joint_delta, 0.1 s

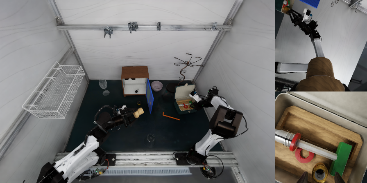R joints -27 104 74 -42 -26 -57, 385 -415 84, 43 27 -86, 56 -83 2, 37. L joints -33 46 24 26 36 -114, 197 64 284, 37 -93 5, 34 19 92, 54. Camera -130 65 883, 64 -1 -77, -1 -100 1

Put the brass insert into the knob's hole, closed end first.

R501516501499502500501 L500500500500500500459
